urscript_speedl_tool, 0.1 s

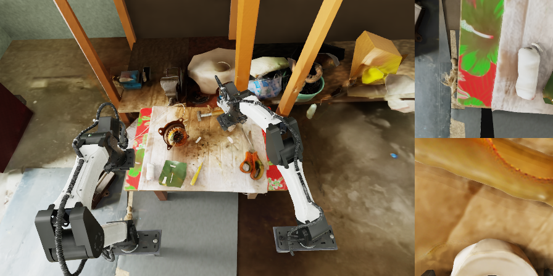R 86 902 616, -13 97 22, 85 0 52, 78. L -309 782 353, -1 99 17, 100 0 8, 14. Camera 916, -1 86 51, 100 2 0

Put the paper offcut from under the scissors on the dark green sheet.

speedl(in_tool([0.011, 0.000, -0.063, 0.01, -0.02, 0.00]), a=5) # right
rq_move(44) # right
speedl(in_tool([0.000, 0.000, 0.000, 0.00, 0.00, 0.00]), a=5) # left
rq_move(219) # left
